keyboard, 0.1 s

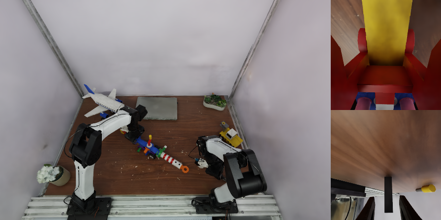R 291 854 256, 46 84 -29, 52 1 86, 36. L -167 835 454, -1 100 0, 53 1 85, 52. Camera 896, 0 78 63, 100 -1 0

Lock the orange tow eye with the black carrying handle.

R> d1 f2 s2 x1 L> x14
